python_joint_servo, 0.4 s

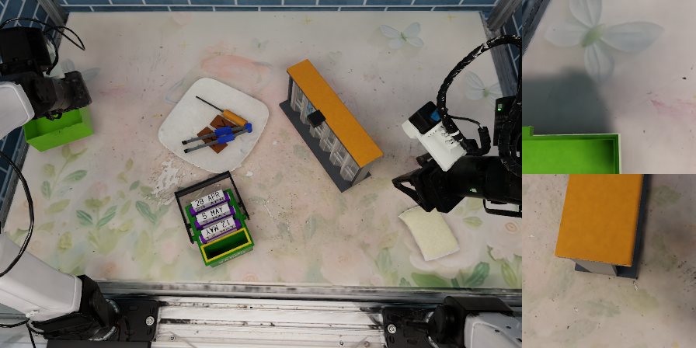R joints 1 61 48 -52 -24 -33, 243 -236 164, 40 41 -82, 65 -76 -6, 59. L joints 13 102 66 -16 -8 -6, 438 431 97, 55 27 -79, 38 -92 -5, 34. Camera 14 -2 709, 38 3 -93, 3 -100 -3
right.servo_j([0.011, 1.058, 0.844, -0.899, -0.413, -0.579])
right.gripper.move(0.059)
left.servo_j([0.232, 1.787, 1.145, -0.280, -0.136, -0.105])
left.gripper.move(0.034)

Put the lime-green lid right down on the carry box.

right.servo_j([-0.150, 1.150, 0.898, -1.176, -0.274, -0.734])
right.gripper.move(0.092)
left.servo_j([0.242, 1.849, 1.091, -0.102, -0.102, -0.130])
